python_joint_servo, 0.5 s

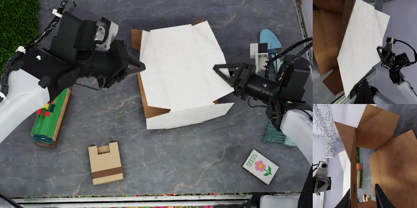R joints -9 86 39 12 -58 48, 365 -214 143, 55 78 -30, 0 -36 -93, 34. L joints -31 93 79 -29 33 -60, 332 -4 226, 24 -79 -57, 11 -56 82, 0. Camera 0 -2 850, 36 -6 -93, -2 -100 5
right.servo_j([-0.150, 1.506, 0.689, 0.212, -1.021, 0.834])
right.gripper.move(0.034)
left.servo_j([-0.541, 1.620, 1.372, -0.501, 0.578, -1.044])
left.gripper.move(0.000)

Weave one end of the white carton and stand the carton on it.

right.servo_j([-0.130, 1.519, 0.712, 0.306, -1.014, 0.865])
